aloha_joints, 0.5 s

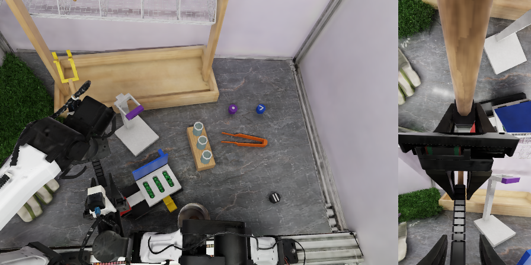R joints 86 127 66 62 71 -3, 201 159 150, 97 23 2, 23 -97 3, 39. L joints -31 82 76 -67 -15 -43, 281 186 184, 35 10 -93, 26 -97 0, 20. Camera 5 -6 865, 42 -13 -90, -6 -99 11
[-0.542, 1.432, 1.323, -1.166, -0.262, -0.758, 0.22, 1.493, 2.218, 1.160, 1.081, 1.235, -0.051, 0.43]

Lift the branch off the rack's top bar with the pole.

[-0.542, 1.432, 1.323, -1.166, -0.262, -0.758, 0.00, 1.470, 2.251, 1.193, 1.129, 1.195, -0.064, 0.43]
